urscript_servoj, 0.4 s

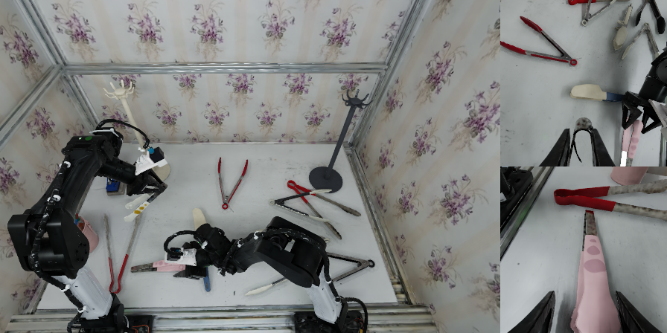R joints 60 117 53 28 -27 -25, 174 153 35, -2 85 -52, 99 10 12, 57. L joints 2 102 98 -80 43 69, 345 198 228, 9 -68 -73, -94 -29 16, 21. Camera -136 -58 891, 65 -2 -76, -2 -100 2
servoj([1.0443, 2.0500, 0.9332, 0.4910, -0.4671, -0.4355]) # right
rq_move(100) # right
servoj([0.0313, 1.7860, 1.7077, -1.3916, 0.7557, 1.1959]) # left
rq_move(197) # left

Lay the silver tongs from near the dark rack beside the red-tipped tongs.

servoj([1.0040, 1.8289, 0.9549, 0.2003, -0.4907, -0.4838]) # right
rq_move(140) # right
rq_move(255) # left
